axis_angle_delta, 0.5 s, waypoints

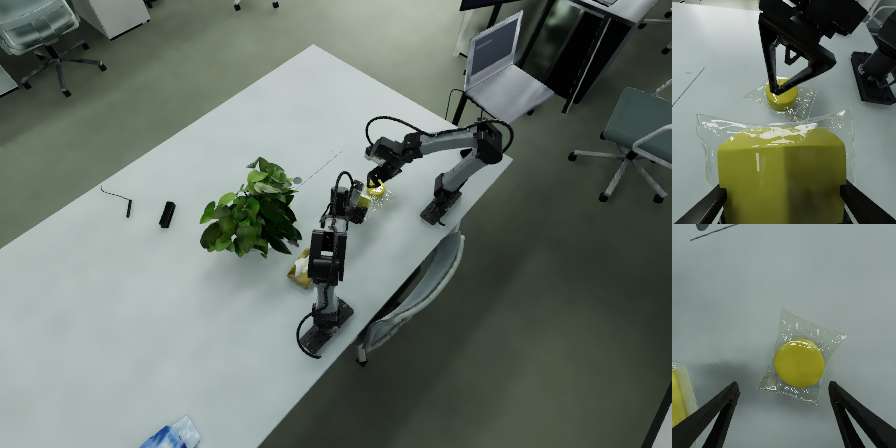R 230 -198 95, 35 18 -92, -6 -98 -21, 92. L 209 -57 101, 13 -79 -60, -98 -19 4, 72. Camera -266 579 1314, 34 -37 -86, -74 -68 0

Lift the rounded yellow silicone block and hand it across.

right position: -0.7 -1.1 -1.2; rotation: -0.80 0.58 -0.15 3.7; gripper: 9.3
left position: 0.0 0.0 0.0; gripper: 6.6
